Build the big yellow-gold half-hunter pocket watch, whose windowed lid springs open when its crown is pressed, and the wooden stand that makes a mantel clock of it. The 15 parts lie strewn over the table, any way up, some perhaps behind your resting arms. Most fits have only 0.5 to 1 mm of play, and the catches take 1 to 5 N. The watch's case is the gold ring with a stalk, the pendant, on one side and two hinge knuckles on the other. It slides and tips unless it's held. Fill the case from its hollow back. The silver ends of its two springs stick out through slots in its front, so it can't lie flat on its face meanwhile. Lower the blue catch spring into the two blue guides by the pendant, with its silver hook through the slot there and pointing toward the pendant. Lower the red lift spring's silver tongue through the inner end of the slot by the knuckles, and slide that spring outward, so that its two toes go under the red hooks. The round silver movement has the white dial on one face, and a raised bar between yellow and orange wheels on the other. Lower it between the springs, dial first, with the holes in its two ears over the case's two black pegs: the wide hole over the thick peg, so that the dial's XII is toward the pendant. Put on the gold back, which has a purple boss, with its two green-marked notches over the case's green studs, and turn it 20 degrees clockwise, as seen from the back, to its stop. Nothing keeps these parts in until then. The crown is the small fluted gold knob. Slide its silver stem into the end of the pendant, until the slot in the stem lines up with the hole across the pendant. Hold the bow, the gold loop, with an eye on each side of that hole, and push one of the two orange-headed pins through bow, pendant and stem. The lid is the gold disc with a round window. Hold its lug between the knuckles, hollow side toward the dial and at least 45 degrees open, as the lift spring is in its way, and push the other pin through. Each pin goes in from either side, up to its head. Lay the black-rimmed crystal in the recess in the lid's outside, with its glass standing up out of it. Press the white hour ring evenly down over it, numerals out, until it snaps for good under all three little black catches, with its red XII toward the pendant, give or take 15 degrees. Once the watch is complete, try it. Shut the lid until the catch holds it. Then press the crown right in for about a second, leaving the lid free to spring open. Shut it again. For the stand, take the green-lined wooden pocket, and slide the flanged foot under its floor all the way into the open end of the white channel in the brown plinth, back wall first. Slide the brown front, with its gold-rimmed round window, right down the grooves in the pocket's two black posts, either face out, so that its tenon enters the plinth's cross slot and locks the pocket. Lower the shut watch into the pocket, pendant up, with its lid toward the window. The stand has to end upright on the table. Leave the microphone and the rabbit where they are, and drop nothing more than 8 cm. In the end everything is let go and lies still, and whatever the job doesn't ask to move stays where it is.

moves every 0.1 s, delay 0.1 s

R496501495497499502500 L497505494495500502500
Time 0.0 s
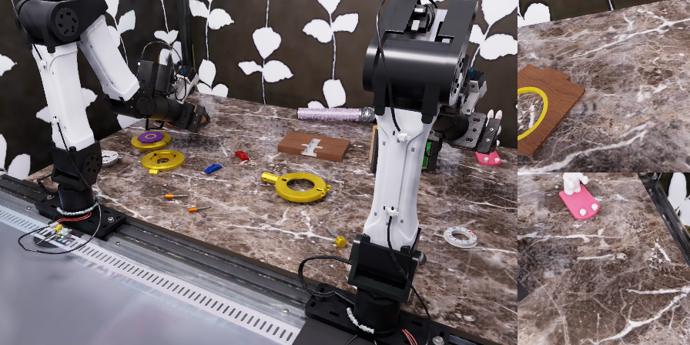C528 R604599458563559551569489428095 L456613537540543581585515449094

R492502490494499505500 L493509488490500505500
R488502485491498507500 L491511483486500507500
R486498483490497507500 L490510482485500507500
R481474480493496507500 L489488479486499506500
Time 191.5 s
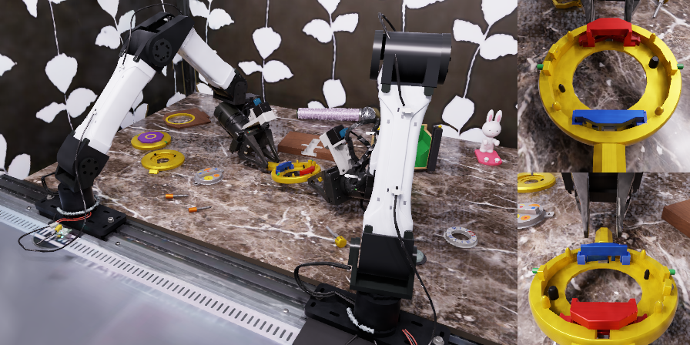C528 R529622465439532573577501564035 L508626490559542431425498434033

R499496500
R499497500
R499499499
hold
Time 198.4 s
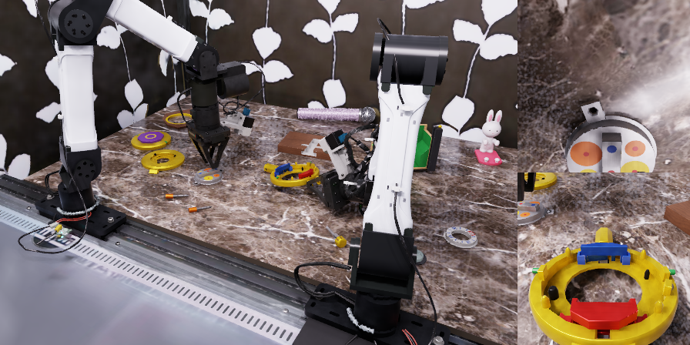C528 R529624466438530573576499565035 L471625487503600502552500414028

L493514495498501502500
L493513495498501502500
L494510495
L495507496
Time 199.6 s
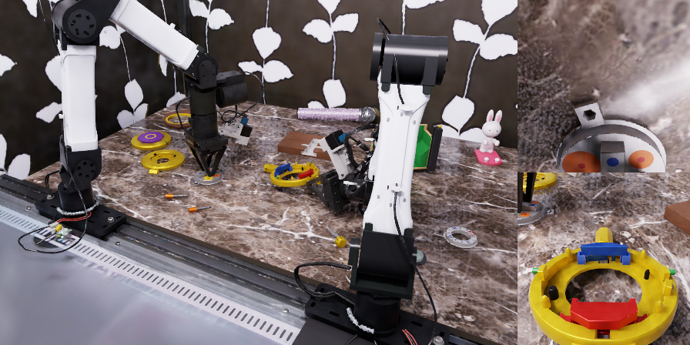C528 R529624466438530573576499565035 L469629486501600500551500414028

L500500500499500500472
L500499500499500500472
L500499500500500500488
L500500500500500500488
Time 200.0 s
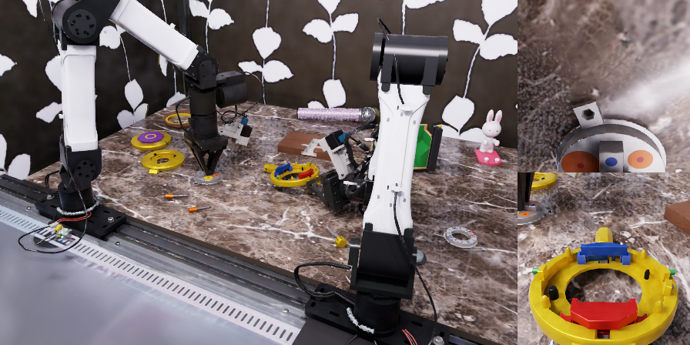C528 R529624466438530573576499565035 L469629486501600500551500414012

L501499500500499500488
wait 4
L501497501500500499490
L501494501501500498490
L502487501503500495490
L502479501504500492490
L510473497502496491490
L518470492499492491490
L531475490496492493490
L541477490495493494490
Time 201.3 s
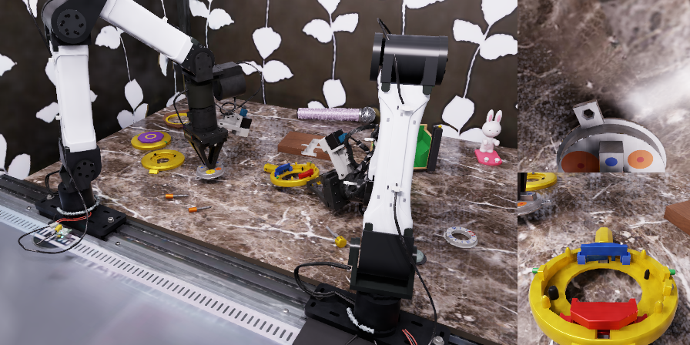C528 R529624466438530573576500565035 L472623485506600501553497415012

L541483493495494495490
L539487492493493497490
L538488491493493498490
L537487491493494498490
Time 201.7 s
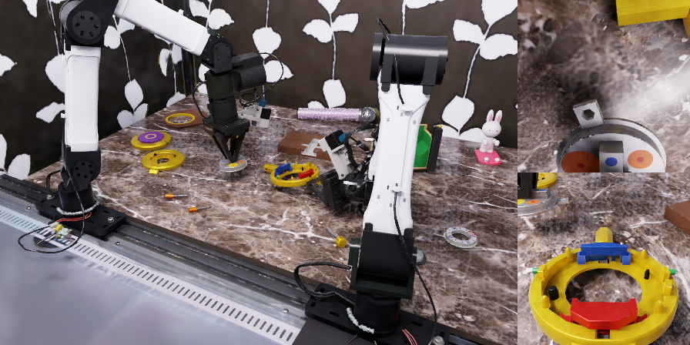C528 R529624466438530573576500565035 L485619482510599496557491418012

L539486491493494497490
L540485490493494497490
L536487491493494498490
L536488491494495498490
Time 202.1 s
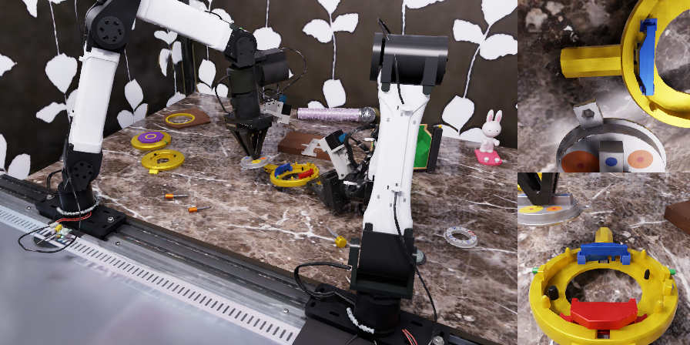C528 R529624466438530573576500565035 L498616480513599491560485422012

L532489492494496498490
L529490493495496498490
L523491494496497498490
L519495495497498498490
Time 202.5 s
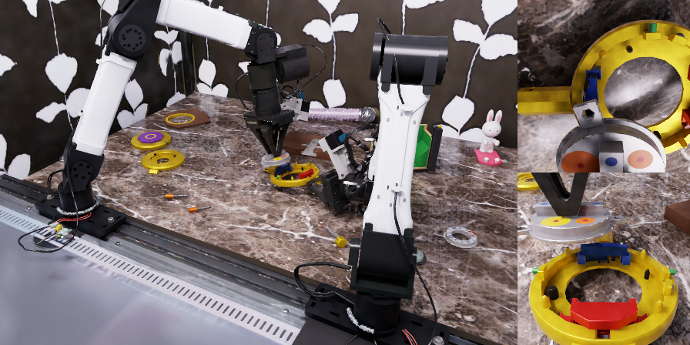C528 R529624466438530573576500565035 L509615479515598487563480425012

L515499496498499498490
L514501497
L513501497500499497490
L514499498500500496490
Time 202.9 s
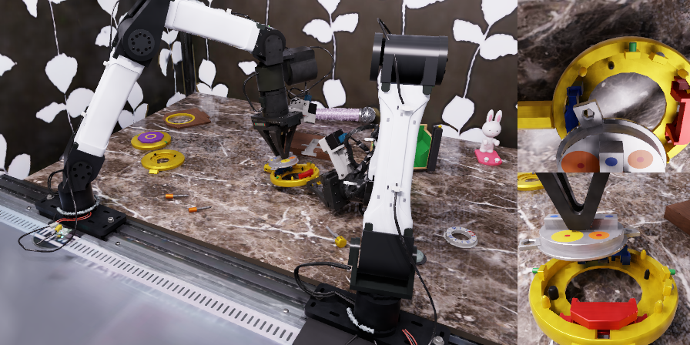C528 R529624466438530573576500565035 L512616478515598485563479426012

L515498499501500495490
L516499500501500495490
L516500501501500496490
L514497501501500496490
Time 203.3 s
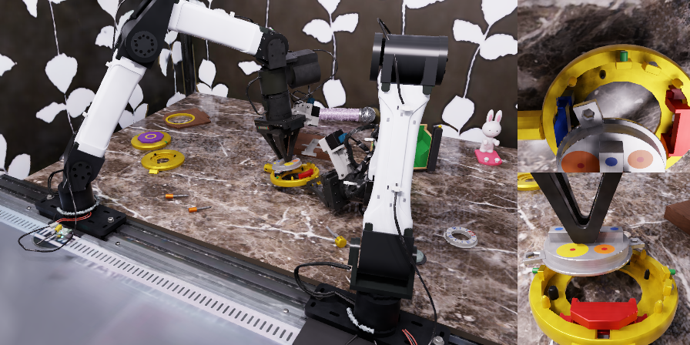C528 R529624466438530573576500565035 L514617477516598485563478426012

L512495501501500496490
L509494501501500496490
L509493501501500496490
L509494501501500496490
L508494501500500496490
L507494501500500497490
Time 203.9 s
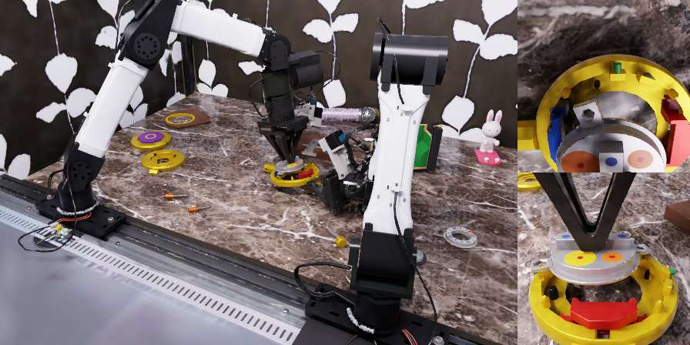C528 R529624466438530573576500565035 L516618477517597485563478425012

L505495500
L503497500
hold
hold
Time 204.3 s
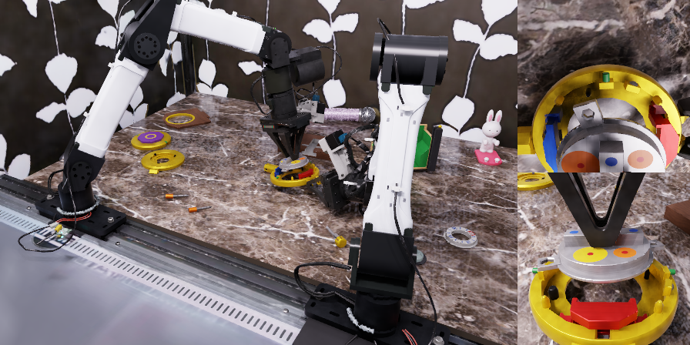C528 R529624466438530573576500565035 L518616478519597486562476425012

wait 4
L500504500501499501490
L500507500501499502490
L500507501
L500505502
L500502503
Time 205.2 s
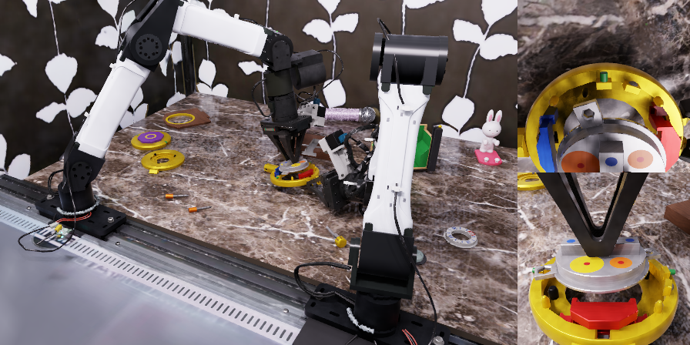C528 R529624466438530573576500565035 L518618477518597485563477426012

L501500504
L501500504
L501499504
L500499503
L500500503
L500500502
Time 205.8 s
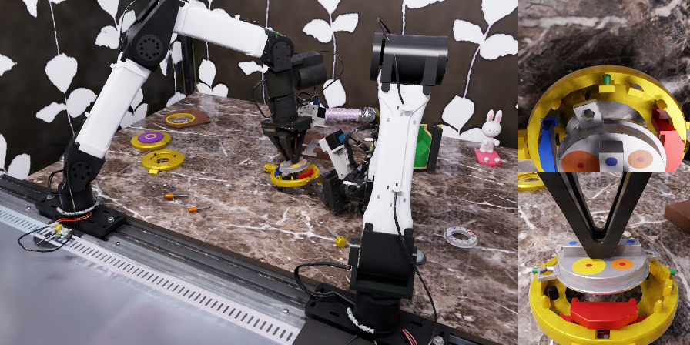C528 R529624466438530573576500565035 L518618477518597486563477426012

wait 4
L500501500
L500502499500499501490
L500504499
L501505499
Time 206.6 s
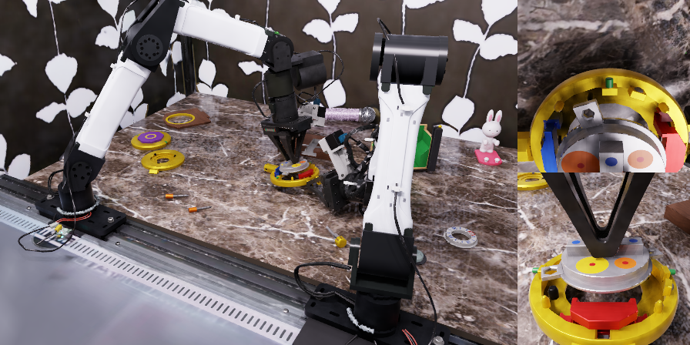C528 R529625466438530573576500565035 L518618478518597487564478426012

L501506499
L501507498500500502490
L501507498
L501507497
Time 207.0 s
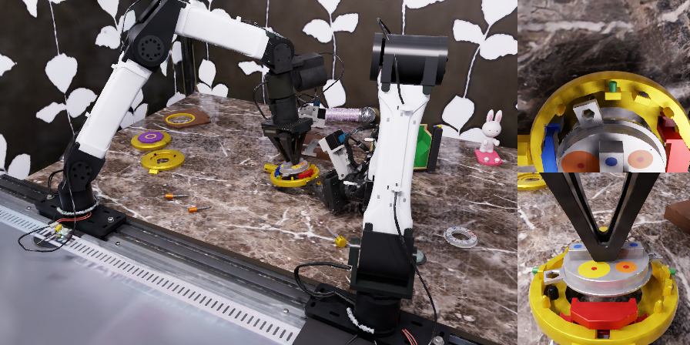C528 R529625466438530573576500565035 L518619478517598487564479426012

L501506497500501502490
L501505498
L501506498
L500506498499501502490
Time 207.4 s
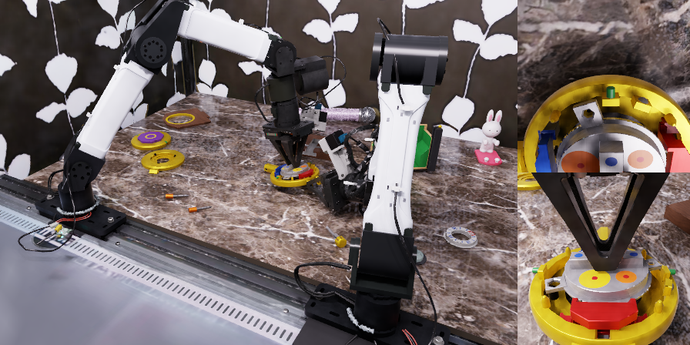C528 R529625466438530573576500565035 L518621477516598487564479426012

L500505498
L500506497499500502490
L500506498
L501506498
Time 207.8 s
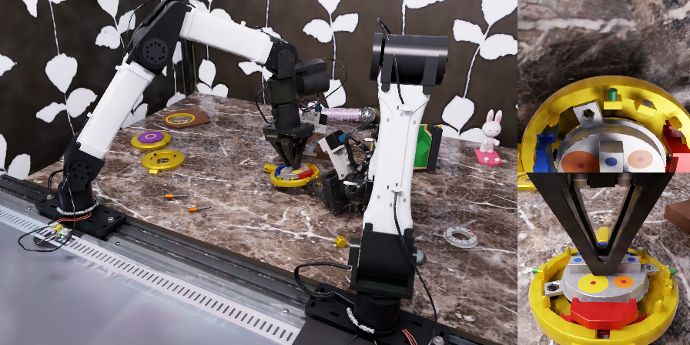C528 R529625466438530573576500565035 L518622477515598486565480426012

L501505498
L501505499
L501505499
L501505499
L501505499
L501505499
L501505499
L501505499
L500504499
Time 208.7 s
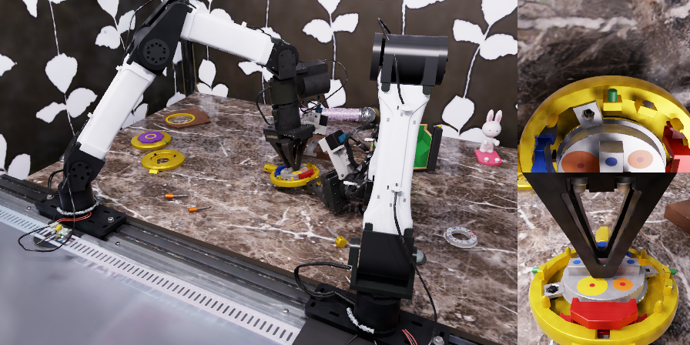C528 R529625466438530573576500565035 L518622477514598486564480426012

L500504499
hold
hold
L500500500500500501518
L500500500500500501518
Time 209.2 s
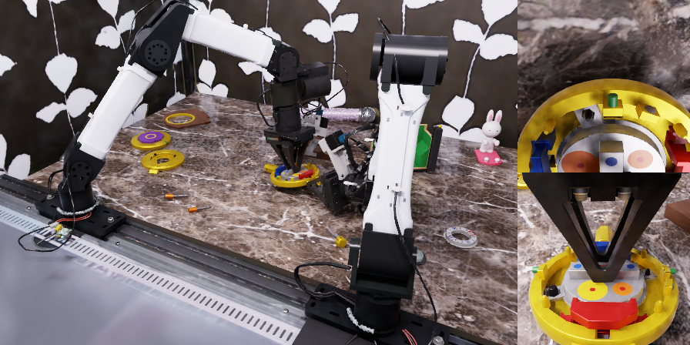C528 R529625466438530573576499565035 L519623477514598486565481426013

L500500500500500501515
L498498499
L498498499
L498498500
L498498500
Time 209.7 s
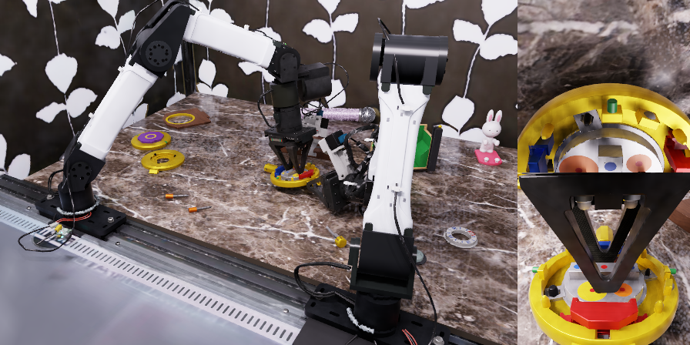C528 R529625466438530573576499565035 L519624477514598486565480427029

L497499499
L497499499
L498499499
hold
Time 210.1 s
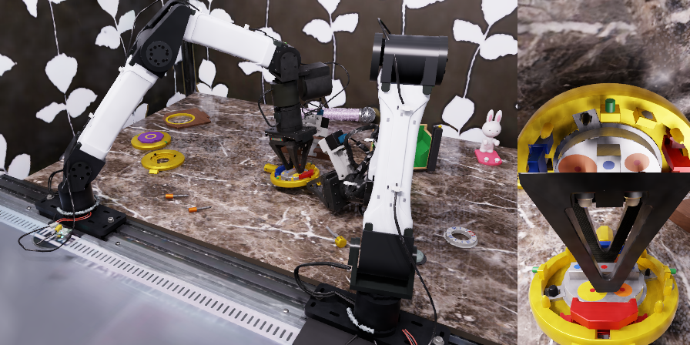C528 R529625466438530573576500565035 L519624477514598486565480427029

hold
hold
hold
L500496502500500498500
L499493504
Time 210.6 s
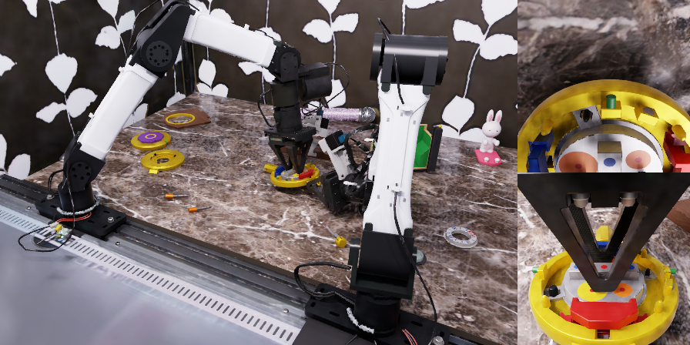C528 R529625466438530573576500565035 L519624476513598486565481426029

L498488504501499497500
L497484504501499496500
L497477504502499495500
L497471504502499494500
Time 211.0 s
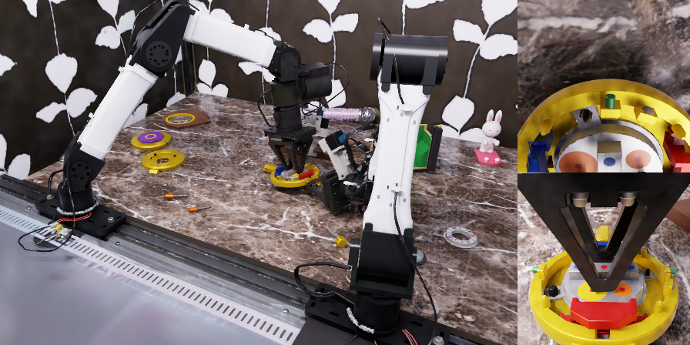C528 R529625466438530573576500565035 L519623476513598486565481426029

L485473512503499495500
L471480520503499497500
L461488527
L460492531503499499500
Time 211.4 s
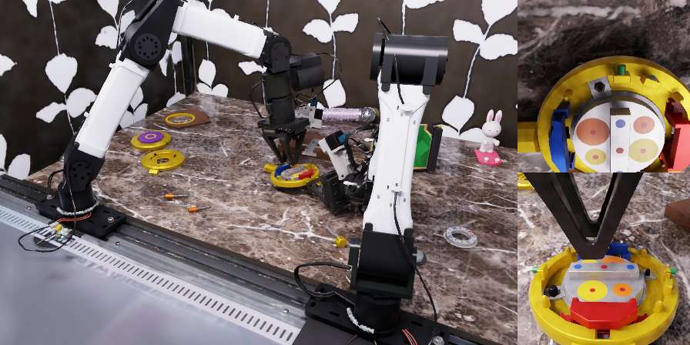C528 R529625466438530573576500565035 L514619478515598487564480426029

L463493531503500499500
L464492528504501498500
L464492527504502498500
L462491528504502499500
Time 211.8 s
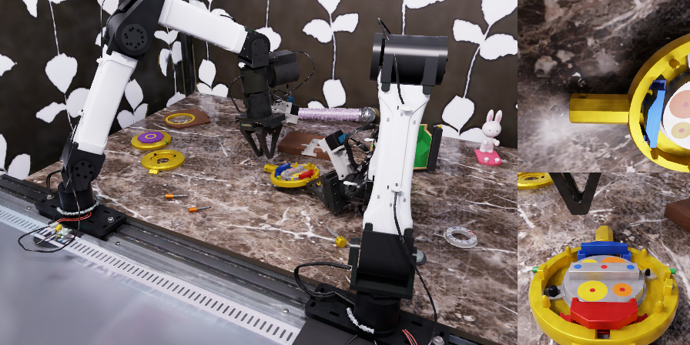C528 R529625466438530573576500565035 L501619487512598487566482427029

L463491528504502499500
L461493528504502499540
L459494526504502500540
L460494526504502500533
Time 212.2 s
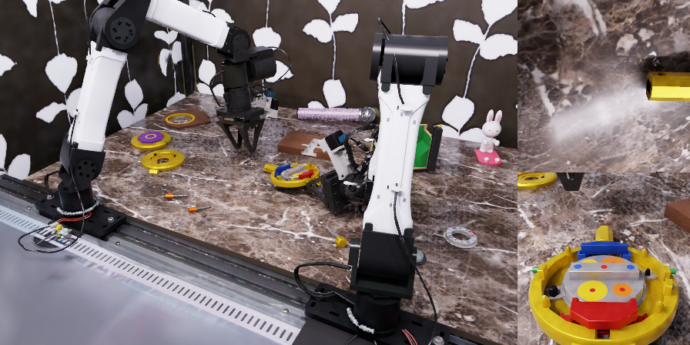C528 R529625466438530573576500565035 L489619496511599489566484426058

L461494526504502500513
L460494525504502500507
L459495524504502500500
L459495525504502501500
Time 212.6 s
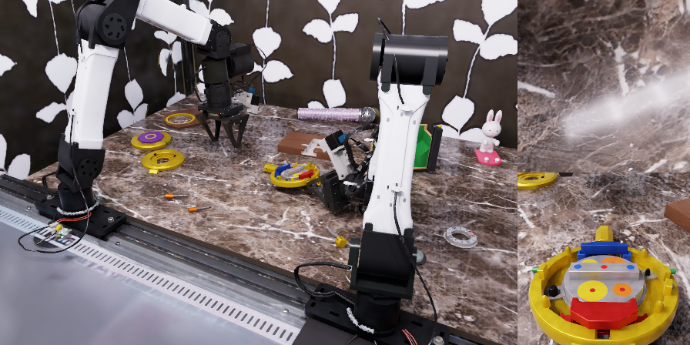C528 R529625466438530573576500565035 L477619505509599491566487426081

L459495525504503501500
L460495524504503501500
L458495522504503501500
L457495522504503501500
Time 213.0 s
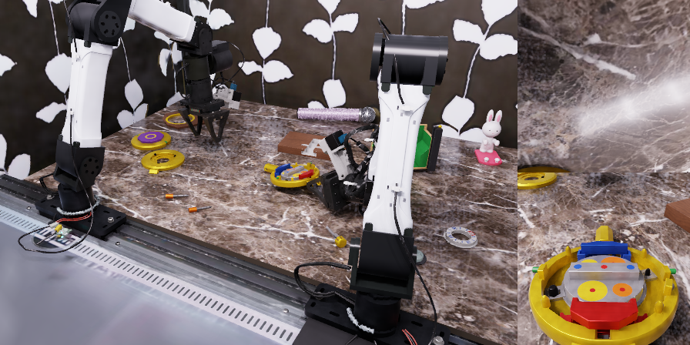C528 R529625466438530573576500565035 L465619514508599493566490426081

L458495522504503502500
L458495522503502502500
L458495521503503502500
L458496521503503502500
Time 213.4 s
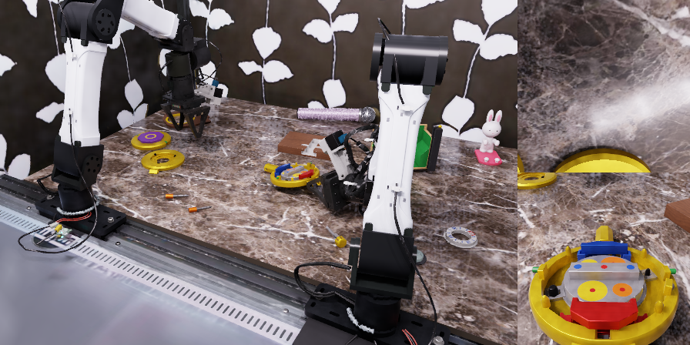C528 R529625466438530573576500565035 L453619522506600496566493425081

L459496522503503502500
L460496523503503502500
L463496523503502502500
L473498518502502502500
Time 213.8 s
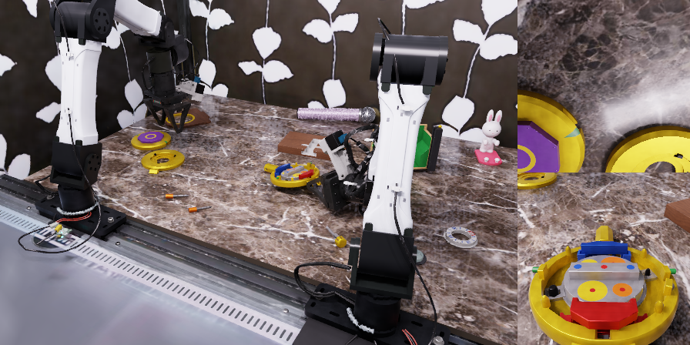C528 R529625466438530573576500565035 L440618529504600499566496425081

L477501513
L481502511
L480501510500501501500
L481500510
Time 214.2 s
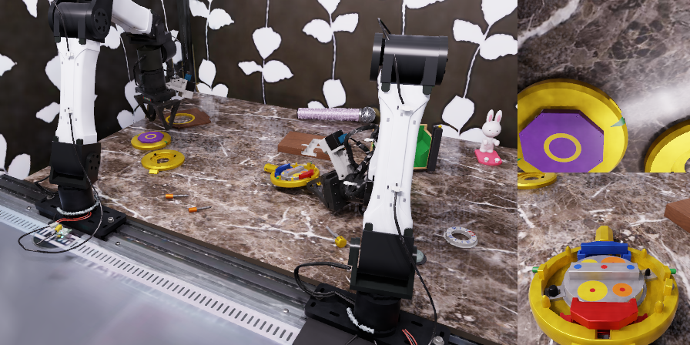C528 R529625466438530573576500565035 L433619534502600500564498424081

L484500508
L487500507500500501500
L488501506
L489501505
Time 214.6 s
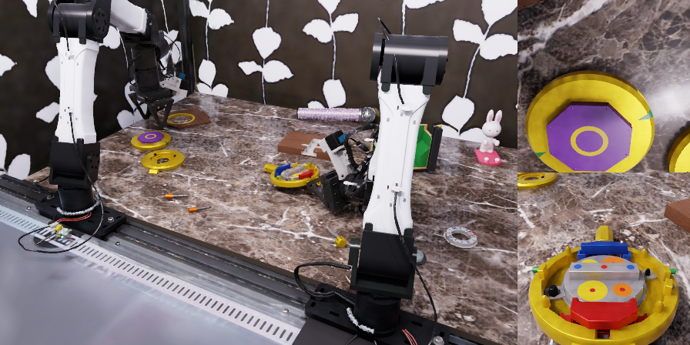C528 R529625466438530573576500565035 L429618537501600500564499423081

L489500505
L489500505500500501500
L491500503
L493500501
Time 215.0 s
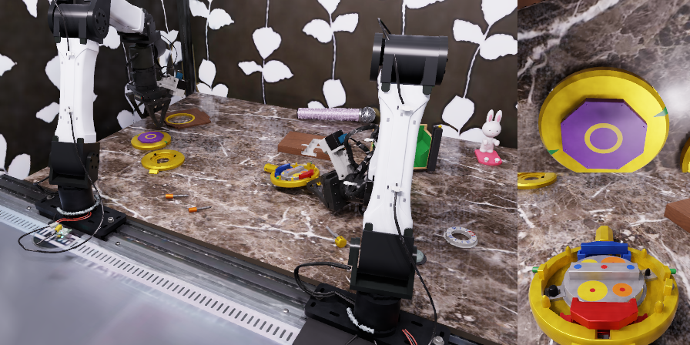C528 R529625466438530573576500565035 L427618538501600501564500423081

L495501500
L495501500
L496501500
L496501500
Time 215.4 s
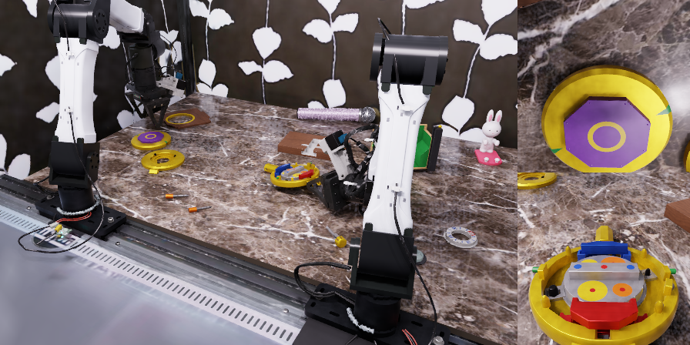C528 R529625466438530573576500565035 L426618539500600501563500422081

L496501500
L498501500
hold
hold
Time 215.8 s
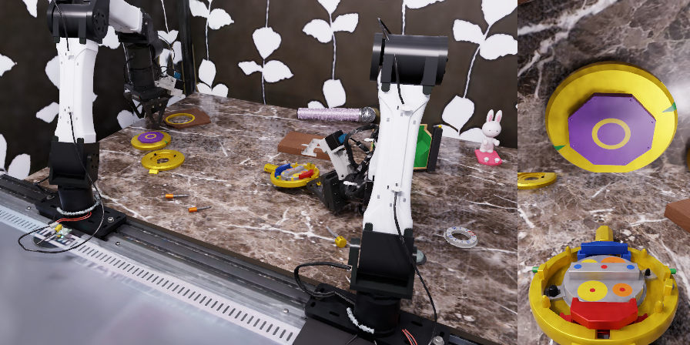C528 R529625466438530573576500565035 L425619539500600501564500423081

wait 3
L501504503502500499500
L502509507503500499500
L502516506
L502520502
L501521498499500499500
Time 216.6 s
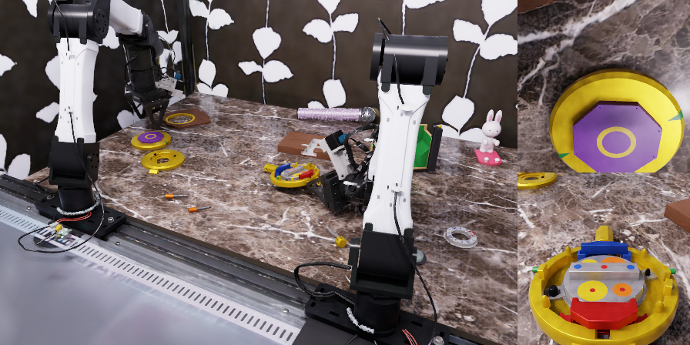C528 R529625466438530573576500565035 L425621540501600502564501423081

L501517497
L501514499
L501513497499500499500
L501513497
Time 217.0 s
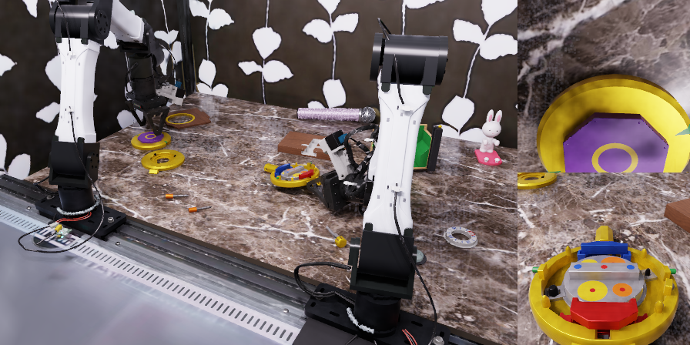C528 R529625466438530573576500565035 L425625539500600501564501423081

L501514497
L501513496
L501509497
L501506498
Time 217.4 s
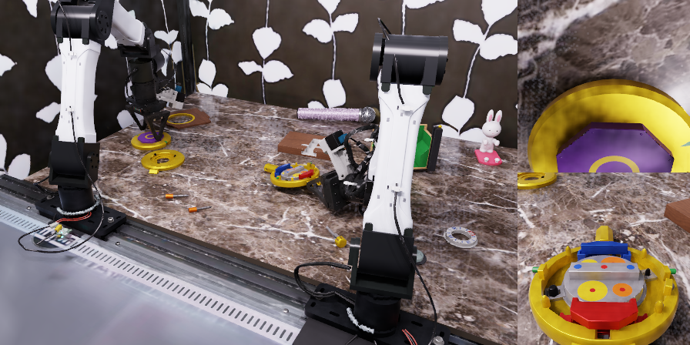C528 R529625466438530573576500565035 L425628539500600500564500423081

L501505498
L501504498
L501504497
L501503498
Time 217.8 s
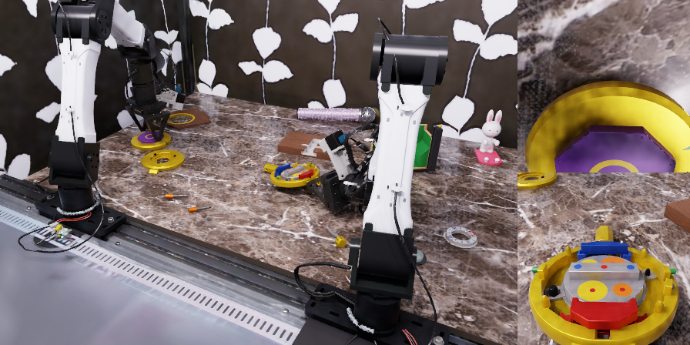C528 R529625466438530573576500565035 L425628539500600501564500423081

L501502499
hold
hold
L500500499499500500470
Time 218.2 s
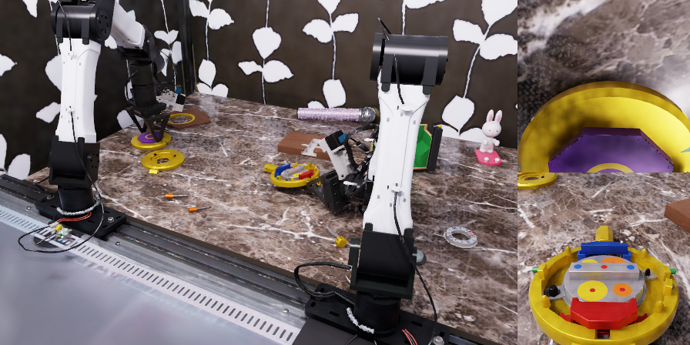C528 R529625466438530573576500565035 L425629538501600500564500423081

L500500499499500501470
L500500500499500501484
L500500500500500501486
L500500500500500501486
L500500500500500501486
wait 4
L500497500
L499495501501500500490
L499487501503500499490
L500480501506500499490
L505477497505495499490
L510475493505490499490
